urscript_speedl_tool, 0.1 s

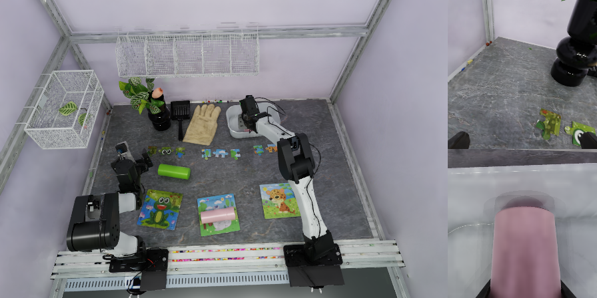R 111 935 748, -3 76 64, 100 -1 5, 43. L -366 856 513, -26 30 92, 95 -10 30, 92. Camera 970, 0 85 53, 100 0 0

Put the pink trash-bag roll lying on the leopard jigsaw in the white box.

speedl(in_tool([-0.001, -0.002, -0.004, 0.00, 0.00, 0.00]), a=5) # right
rq_move(179) # right
speedl(in_tool([0.000, 0.000, 0.000, 0.00, 0.00, 0.00]), a=5) # left
rq_move(0) # left
